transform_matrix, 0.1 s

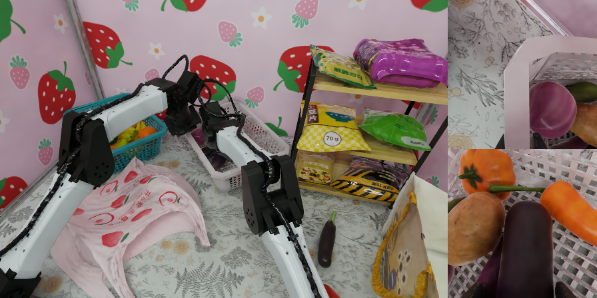R 585 12 45, 70 2 -71, -27 -91 -30, 59. L 584 148 95, 53 14 -83, 60 -76 26, 18. Camera -106 -143 615, 75 18 -63, 23 -97 0
right matrix: 0.656 -0.274 0.704 0.585 -0.405 -0.914 0.022 0.012 0.637 -0.300 -0.710 0.045; gripper: 0.059
left matrix: 0.597 0.601 0.532 0.584 0.638 -0.758 0.140 0.148 0.488 0.256 -0.835 0.095; gripper: 0.018

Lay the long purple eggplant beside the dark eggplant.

right matrix: 0.677 -0.264 0.687 0.588 -0.379 -0.925 0.018 0.008 0.631 -0.272 -0.727 0.035
left matrix: 0.597 0.600 0.532 0.584 0.637 -0.758 0.140 0.148 0.487 0.256 -0.835 0.095; gripper: 0.013
